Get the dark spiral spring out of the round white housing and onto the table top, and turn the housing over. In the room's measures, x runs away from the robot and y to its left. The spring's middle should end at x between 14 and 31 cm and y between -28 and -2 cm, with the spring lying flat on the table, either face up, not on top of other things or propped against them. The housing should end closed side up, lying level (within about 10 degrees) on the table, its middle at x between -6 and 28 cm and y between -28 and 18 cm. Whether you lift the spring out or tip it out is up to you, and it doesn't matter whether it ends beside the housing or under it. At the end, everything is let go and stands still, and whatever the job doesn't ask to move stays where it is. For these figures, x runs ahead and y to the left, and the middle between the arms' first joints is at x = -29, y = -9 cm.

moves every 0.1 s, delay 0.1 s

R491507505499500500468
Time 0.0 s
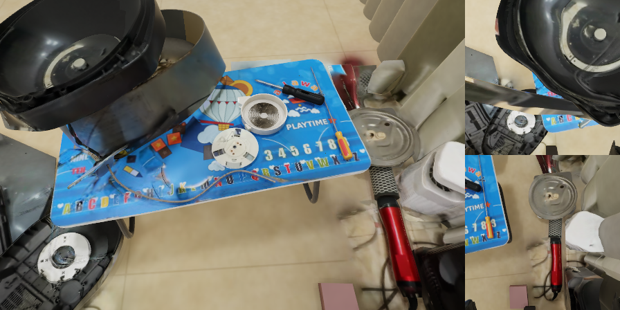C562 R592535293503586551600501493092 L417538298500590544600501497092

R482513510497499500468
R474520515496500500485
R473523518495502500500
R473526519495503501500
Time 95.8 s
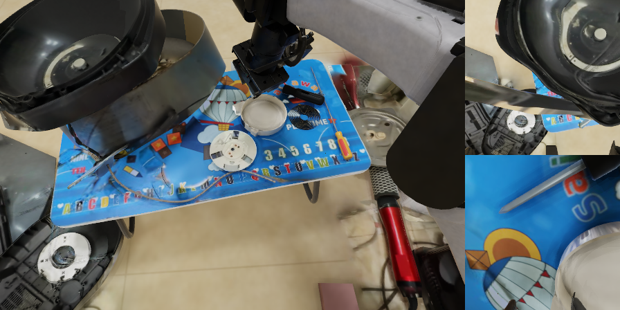C562 R509603346488596524548526416035 L417538298500590544600501497092

R500496500
R500496500
R506501503500507499500
R511504506499512499500
R512504506499512499500
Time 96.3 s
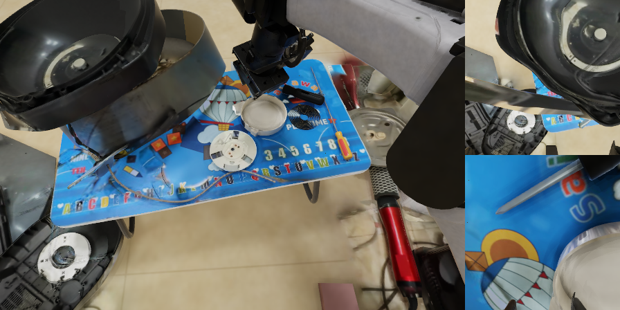C562 R509604346488597523547526416035 L417538298500590544600501497092

R511509505499511498500
R508513503499509497500
R505516500498507497500
R504517499498506497500
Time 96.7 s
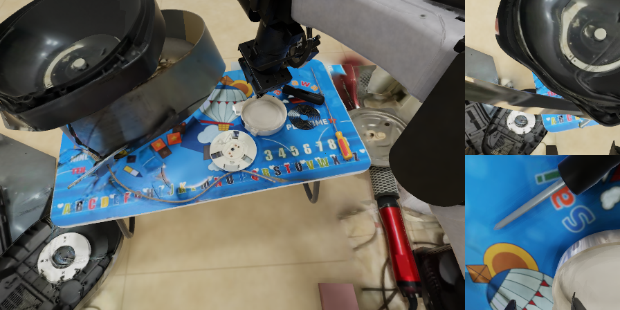C562 R511604347490597524540526412035 L417538298500590544600501497092

R504520499497505497491
R504523498497504496491
R504525498496503496495
R504527498496502496500
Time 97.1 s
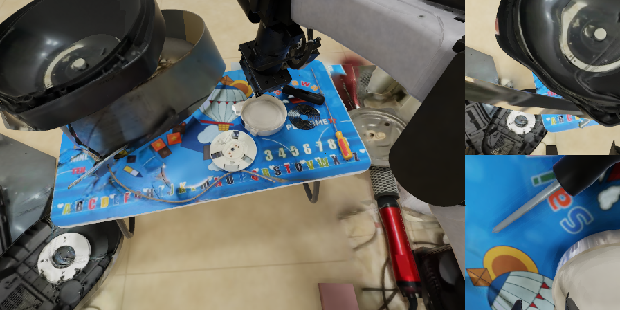C562 R511604347490597524537525411027 L417538298500590544600501497092

R504525498496502496500
R503519499497502497500
R503515500498502497500
R503514500498502497500
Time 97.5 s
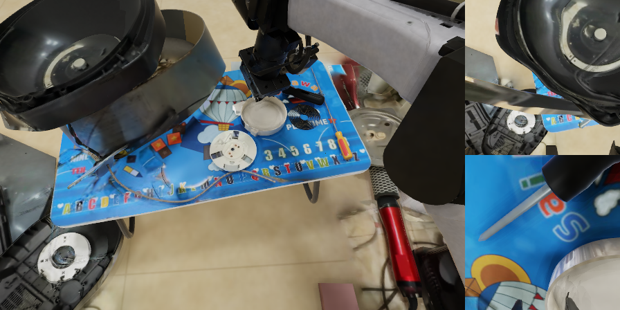C562 R512608347491597522538523410027 L417538298500590544600501497092

R503514500498502497500
R503514500499502497500
R502511500499502498500
R502505501
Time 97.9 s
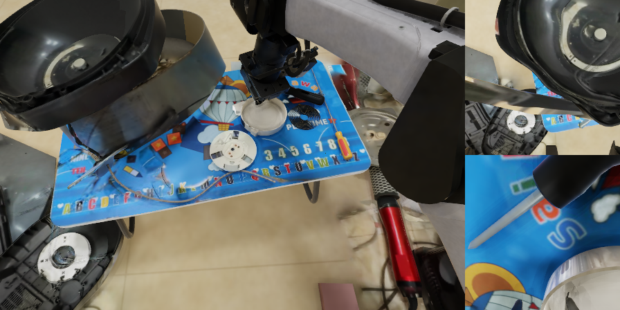C562 R512610346493598520537521410027 L417538298500590544600501497092

R501503501
hold
hold
hold
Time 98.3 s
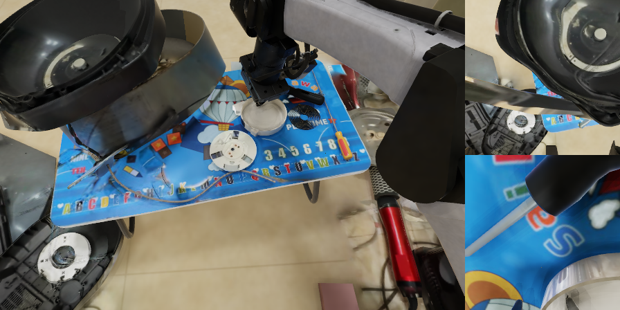C562 R513611347494598520536521409027 L417538298500590544600501497092

R499499500501500500479
R499499500500500500479
R499500500500500500493
hold
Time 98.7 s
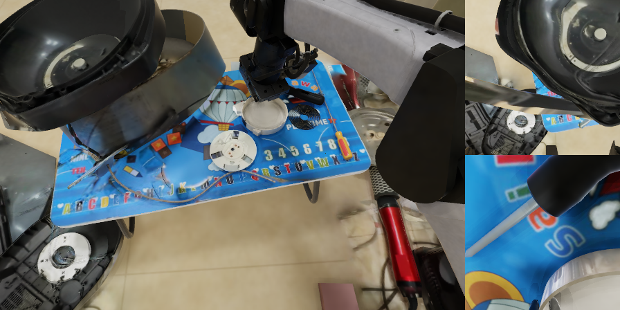C562 R513611347494598521536521409006 L417538298500590544600501497092

hold
hold
R500501499500500500506
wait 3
R499493501501500501500
R499485502503500502500
R498477503504500502500
R498470504505500503500
R498470504505500503500
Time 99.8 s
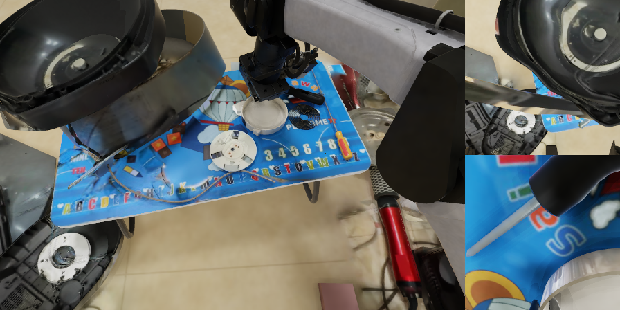C562 R513611347494598521536521409005 L417538298500590544600501497092

R498471504505500503500
R497471504505500503500
R497471504505500503500
R497471504505500503500
R498471504505500503500
R498474504505500503500
R498481502503500502500
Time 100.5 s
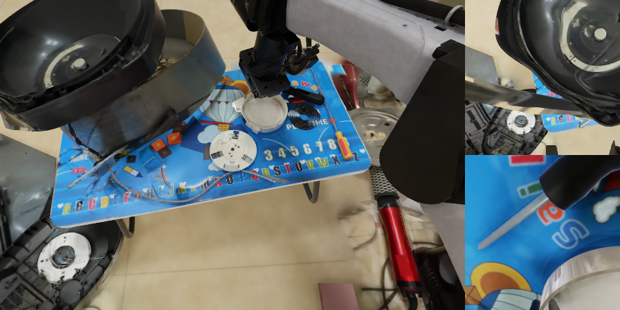C562 R512607348493597523536524410005 L417538298500590544600501497092

R499491500
hold
R500502499
R500502499
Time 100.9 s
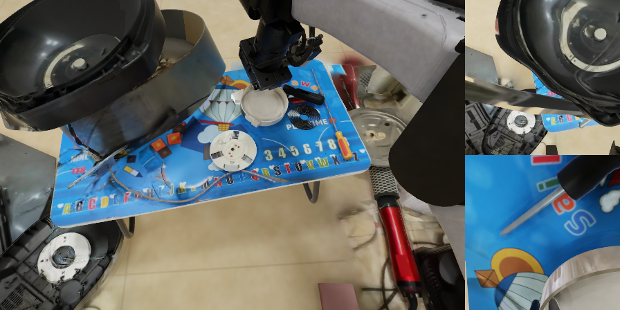C562 R512603348492596526535527410005 L417538298500590544600501497092

hold
hold
R499502501
R500503500
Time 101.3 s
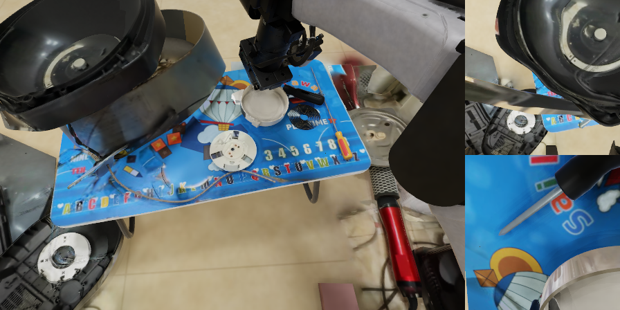C562 R512602348492596526535527410005 L417538298500590544600501497092

R500504500
R500505499
R500504499
R499500500506497502500
R498495500513495505500
R501486494516493506500
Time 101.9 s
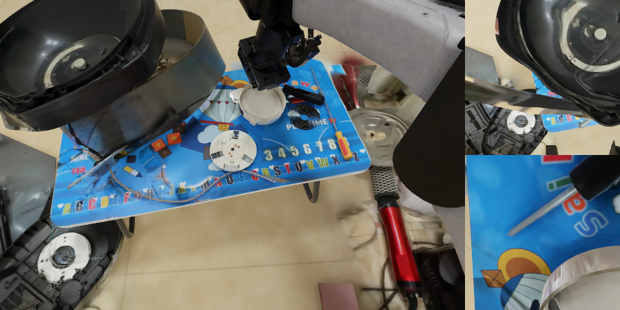C562 R511604350489595530535532412005 L417538298500590544600501497092

R502471494518492508500
R501467495520491509500
R500473494519490508500
R500481492517490508500
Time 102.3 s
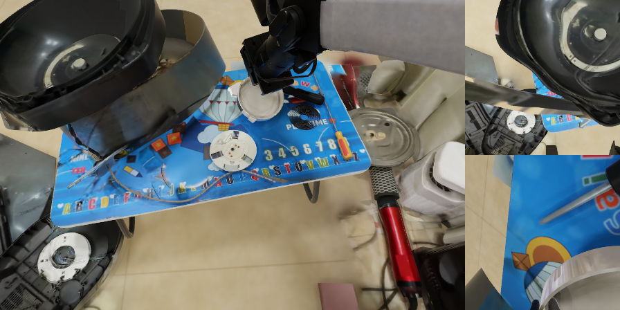C562 R510598351477583551534556424005 L417538298500590544600501497092

R500485493516489508500
R501486494516490509500
R500484495517490509500
R499484495517490510500
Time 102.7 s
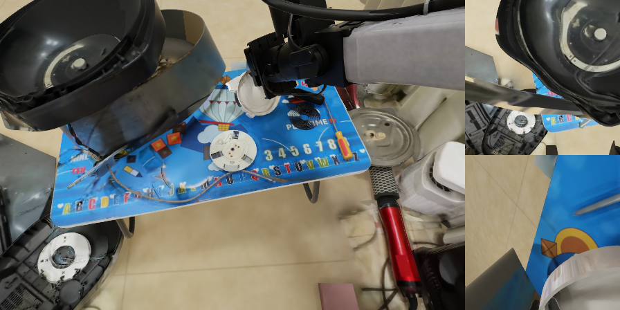C562 R508593352464567565532574441005 L417538298500590544600501497092

R497486494516489510500
R496488494516489511500
R495490494516489511500
R494493495516489511500
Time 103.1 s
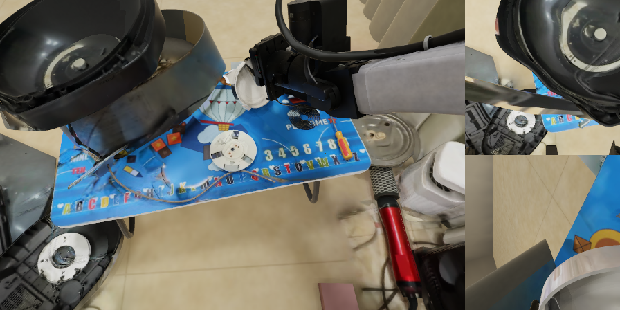C562 R507588353450546574524589461005 L417538298500590544600501497092

R494500495514489511500
R493512495512489511500
R493527494509489510500
R493535493507489510500
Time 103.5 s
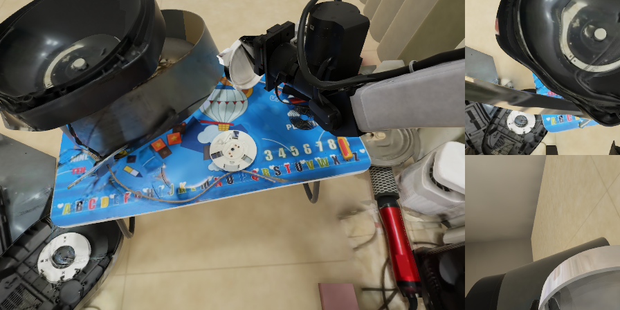C562 R504578355438516577510599488005 L417538298500590544600501497092

R493533494506490510500
R496529494502492507500
R498526495499494503500
R499517496499496501500
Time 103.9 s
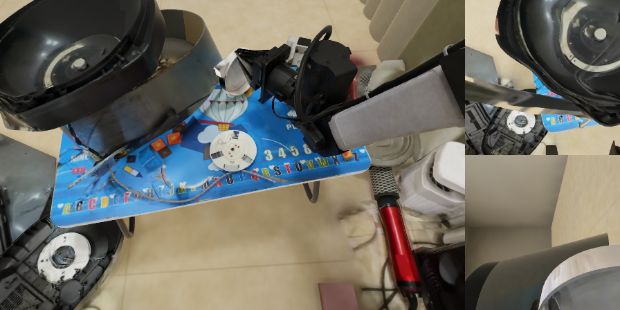C562 R502585354432502573500600497005 L417538298500590544600501497092

R500513498
R501513499
R501514499
R501512499
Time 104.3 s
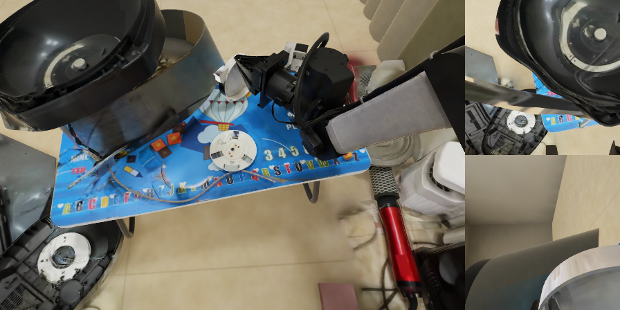C562 R501588354430502572499600496005 L417538298500590544600501497092

R501510500
R501508500
R501507500
R501507499
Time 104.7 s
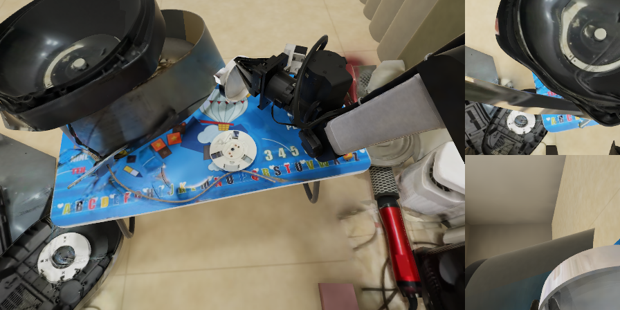C562 R501589354430502572499600496005 L417538298500590544600501497092

R502507499
R502507499
R501507500
R501507500
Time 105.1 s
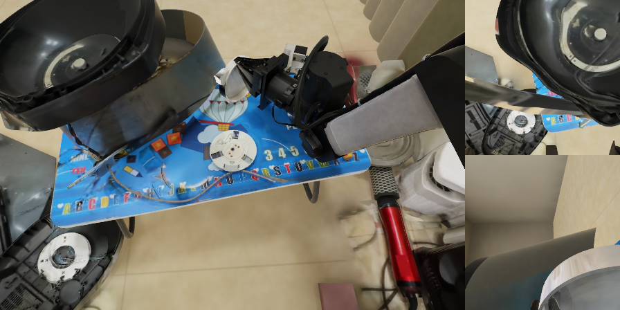C562 R501589354430501571498600497005 L417538298500590544600501497092

R501507500
R501506499
R501506499
R501506499
R501506499
R501506499
R501506499
R501506499
R501506499
R501505499
R501505499
R501505499
R500505499
R500505499
R501505499
R500505499
R500505499
R501506498499500499514
R502507498498500499506
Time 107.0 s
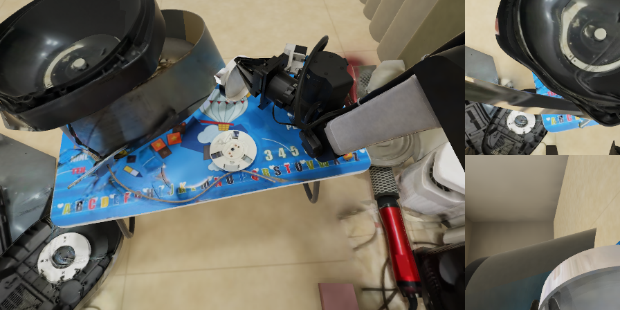C562 R501589354429501571498600498008 L417538298500590544600501497092

R504505495
R506503493498500499500
R510504490496500497500
R512501489496500497500
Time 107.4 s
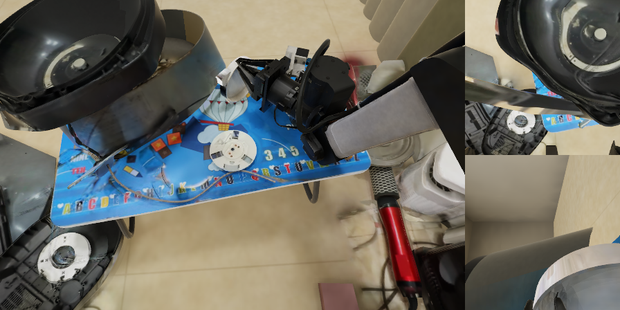C562 R503590353430500571499600498012 L417538298500590544600501497092

R512500488496500497500
R512499488496500497500
R512500487495500496500
R511500488495500497500
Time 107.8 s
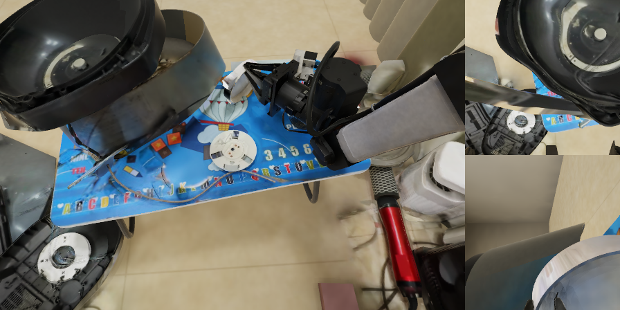C562 R506590350430504571502600496012 L417538298500590544600501497092

R508500490496500497500
R507500491497500498504
R507500491497499498500
R507499491497499498500
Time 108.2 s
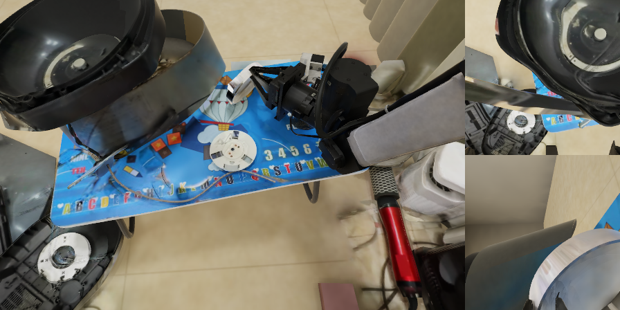C562 R509591347430508571504600493015 L417538298500590544600501497092

R505497493
R502494495498500499510
R499491497499500500510
R499488498500500500505
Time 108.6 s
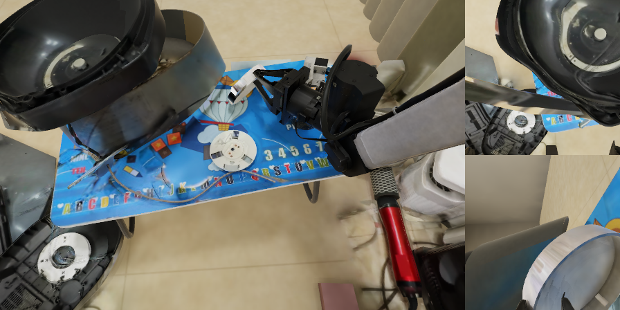C562 R511592345430511571506599490024 L417538298500590544600501497092

R498486498
R498486498
R498485498
R498485498
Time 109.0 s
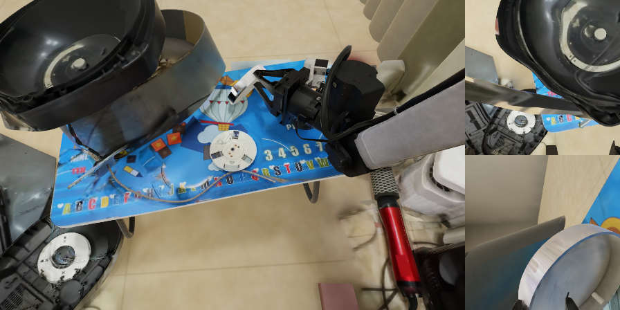C562 R511593345430512571507599489027 L417538298500590544600501497092

R498485499
R497486500
R498487501
R499487501
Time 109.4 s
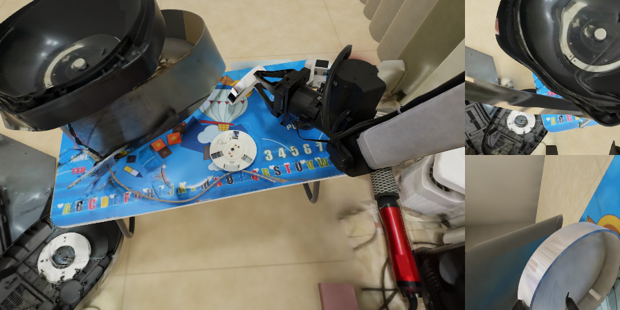C562 R511593345430514570508599487027 L417538298500590544600501497092

R499487502
R499488502502500502500
R499488503503500502500
R499488503503500502500
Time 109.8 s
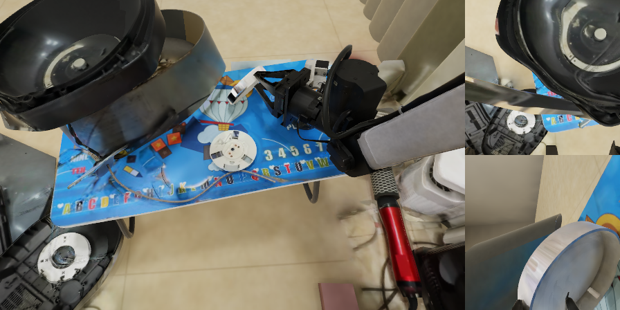C562 R511593345430515570508599487027 L417538298500590544600501497092

R499488502502500502500
R499489502502500502500
R499490502
R499494502
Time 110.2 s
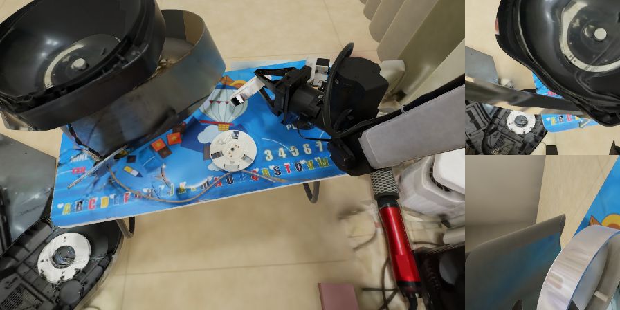C562 R511591345430514570507599488027 L417538298500590544600501497092

R499496502
R499496502
R499496502
R499496502
R500497502
R500497501
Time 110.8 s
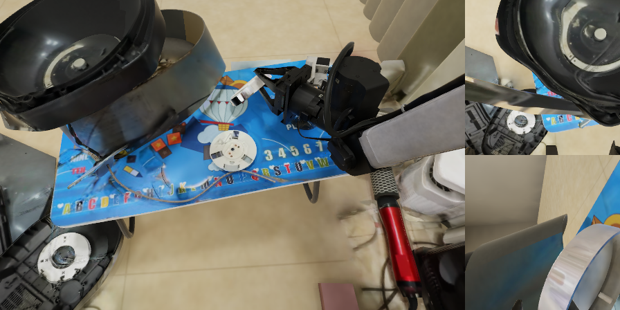C562 R511591345430513570506599488027 L417538298500590544600501497092

R499498501
hold
hold
hold
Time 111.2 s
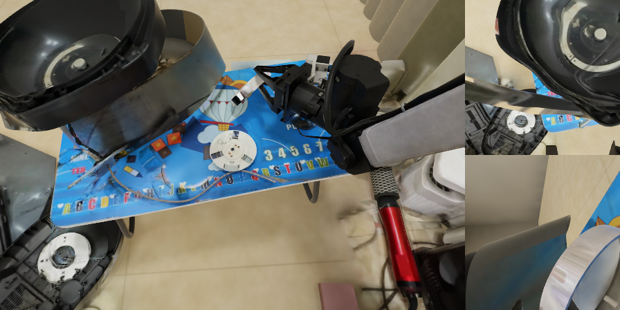C562 R511590345430512571506599489027 L417538298500590544600501497092

hold
R501504499496500495500
R502507498491500490500
R503505497493500490500
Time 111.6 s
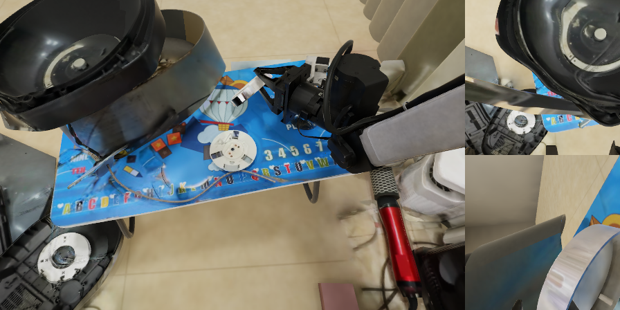C562 R511592345431518570509598483027 L417538298500590544600501497092

R505499498498500492500
R507505496498500492506
R509513493495500490506
R511518491494500489505
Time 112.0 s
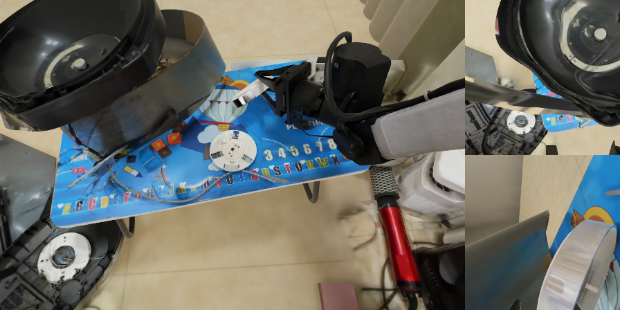C562 R512593343432529567517595476030 L417538298500590544600501497092

R512519490494500489500
R513522491493501489500
R513522492493501489500
R511519495494501490500
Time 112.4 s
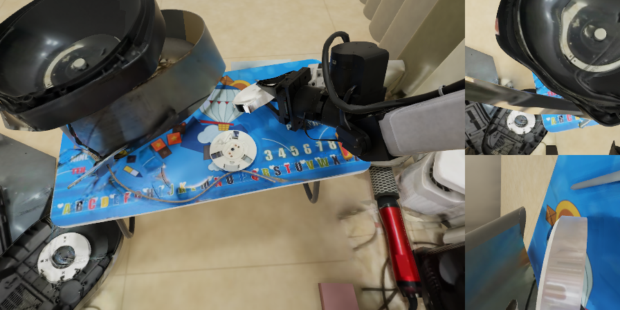C562 R514598340434542563526591467034 L417538298500590544600501497092

R509515497495501490508
R508511500496501491508
R506507502497500491500
R505506502498500492500
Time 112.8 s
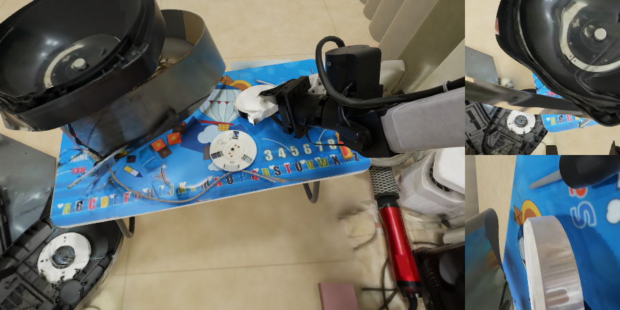C562 R516604338439553559534585459041 L417538298500590544600501497092

R504507502496500491505
R503508502494500490505
R502505503497500492500
R502502504500500495500
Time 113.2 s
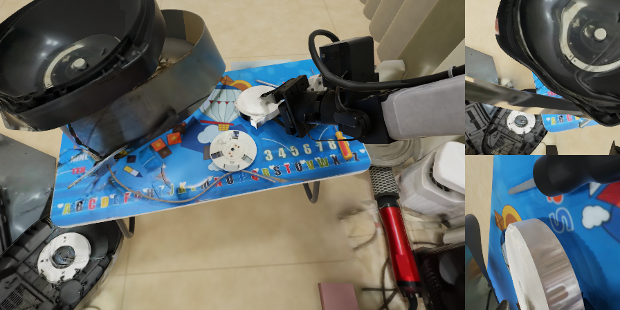C562 R517606338444562555540578453046 L417538298500590544600501497092

R502504500500500496500
R501506499500500497500
R501505499500499497500
R500505499
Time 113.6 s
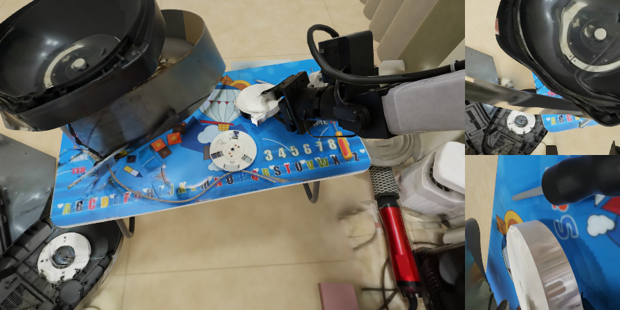C562 R518605339445563555542578453046 L417538298500590544600501497092

R500504498
R500504499
R499504499
R499503499
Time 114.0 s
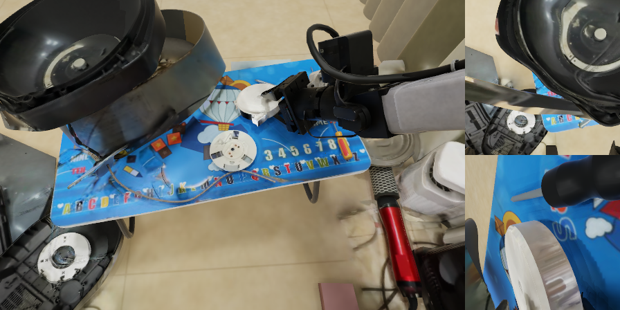C562 R518606339446564555543577454046 L417538298500590544600501497092

R499503499
R499503499
R500503499
R500503499
R500503499
R500503499
R500503499
R503503496497500498500
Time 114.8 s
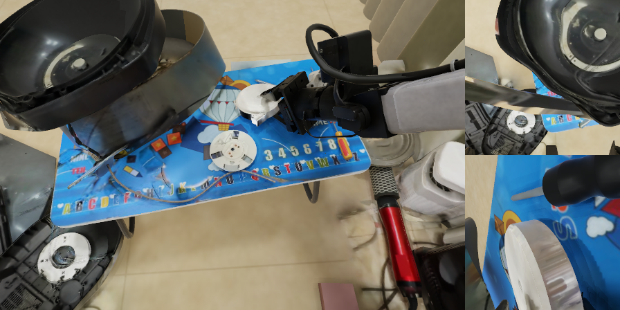C562 R518606339446564555544577454046 L417538298500590544600501497092

R507503493495500496500
R509500492495500494500
R511493493497501494500
R515487490496501493500
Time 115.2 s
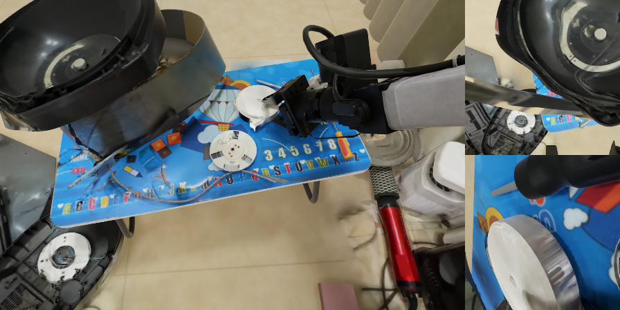C562 R519608336449570550547571449046 L417538298500590544600501497092

R516480490497501493500
R515465492499503495540
R513452497501506496540
R513440493501509497525
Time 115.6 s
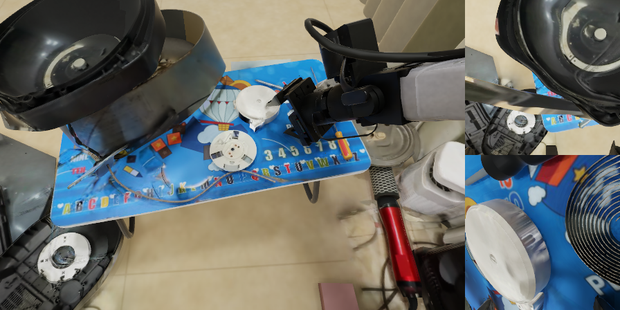C562 R523605330455579542553561442076 L417538298500590544600501497092

R513437488501512497507
R512439478500513497500
R512443473500514497500
R512449468500514497500
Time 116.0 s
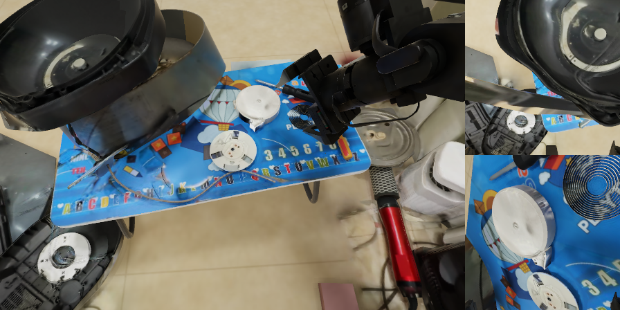C562 R527589322464583541552555435091 L417538298500590544600501497092

R513453465499515497500
R511463472500513498500
R509473483501512499500
R508482489501510499500
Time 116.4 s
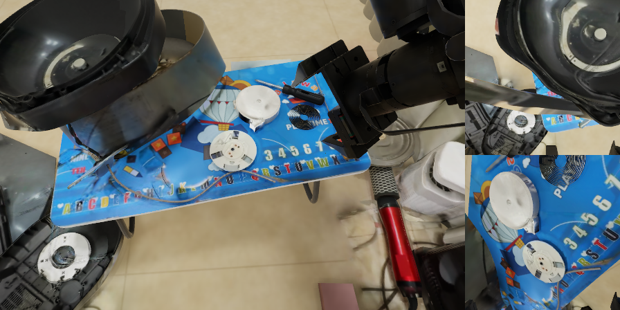C562 R530576310472586541548550428091 L417538298500590544600501497092

R507488490500508499500
R506487492501507500500
R505486494502506501500
R505486494502505501500
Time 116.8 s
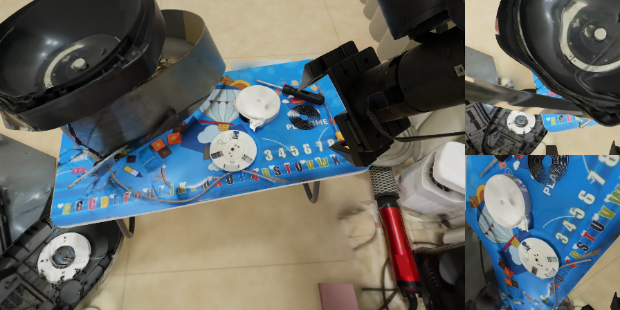C562 R531574306476588541545548425091 L417538298500590544600501497092

R505487494502505500500
R504488494502505500500
R503488496502505501500
R504490498502504501500
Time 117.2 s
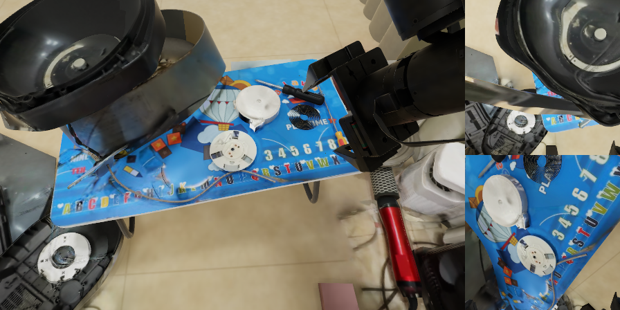C562 R531573304477588541544547424091 L417538298500590544600501497092

R503491500502503501500
R503492500502503501500
R503492500502503501500
R503493500502503501500
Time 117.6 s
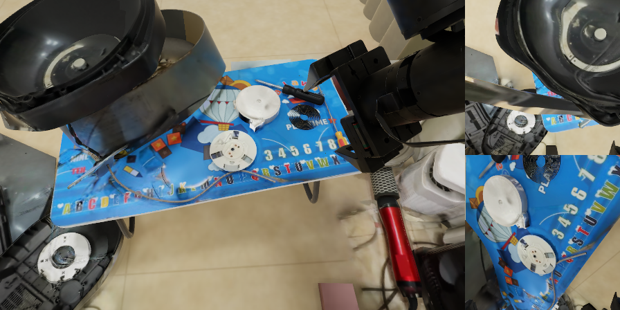C562 R532572304478588541543547423091 L417538298500590544600501497092

R502494500502502501500
R501496500
hold
hold
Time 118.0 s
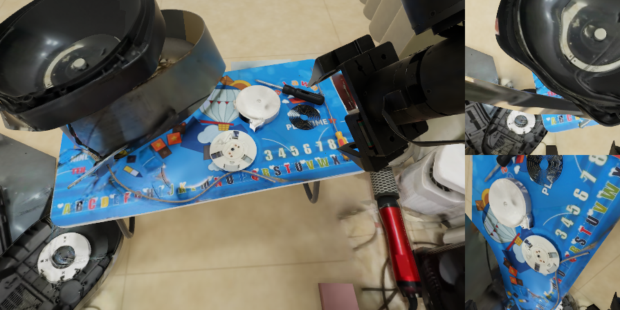C562 R532570304478587543542549423091 L417538298500590544600501497092

hold
hold
hold
hold
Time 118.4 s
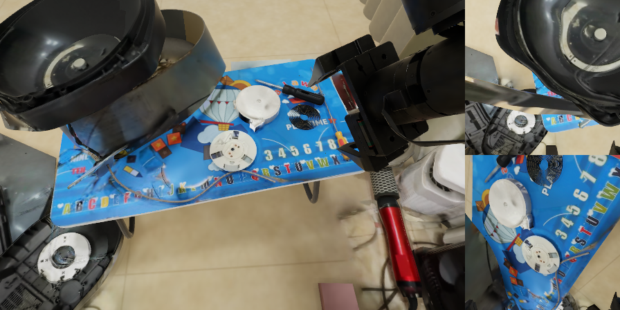C562 R532570304478587544541549423091 L417538298500590544600501497092

hold
hold
hold
hold
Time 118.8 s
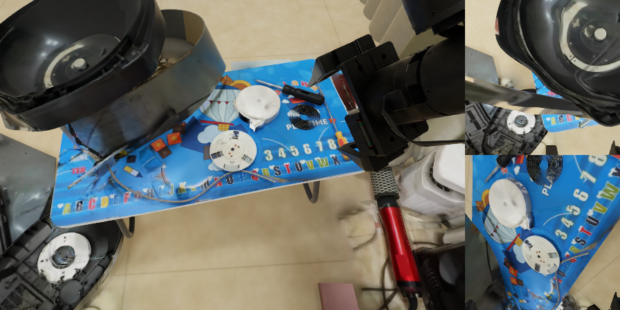C562 R532570304478587544541549423091 L417538298500590544600501497092

hold
hold
hold
hold
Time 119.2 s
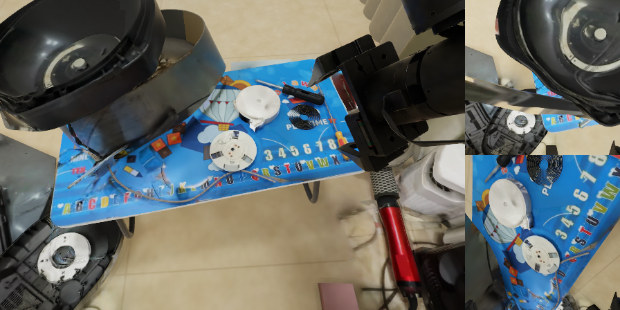C562 R532570304478587544541549423091 L417538298500590544600501497092

done
